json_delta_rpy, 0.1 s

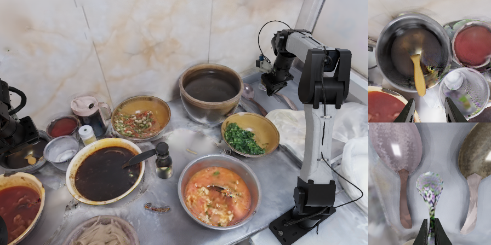R 403 -581 65, 8 -3 -100, -8 -100 2, 10. L 531 254 139, 40 -2 -91, 7 -100 5, 40. Camera -74 84 710, 58 -34 -74, -50 -87 0

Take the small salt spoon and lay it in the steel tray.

{"right": {"position": {"x": 0.2, "y": -0.1, "z": -2.0}, "rotation": {"roll": 0.0, "pitch": -0.1, "yaw": 0.0}, "grip": 0.00}, "left": {"position": {"x": 1.4, "y": 2.2, "z": -1.6}, "rotation": {"roll": 0.0, "pitch": 0.2, "yaw": 0.3}, "grip": 0.44}}
